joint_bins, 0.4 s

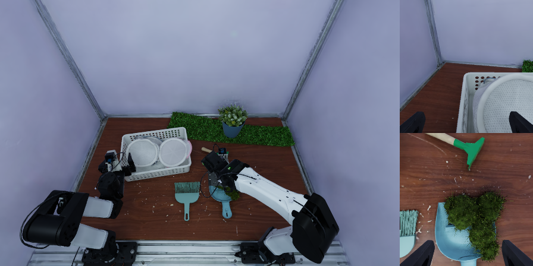R joints 43 81 60 -50 23 39, 260 -146 132, 49 -9 -87, -2 -100 9, 78. L joints -6 84 9 71 -18 1, 347 323 146, 97 22 -6, 22 -97 -3, 93. Camera -129 -53 884, 64 1 -77, 1 -100 -1

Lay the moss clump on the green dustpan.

done
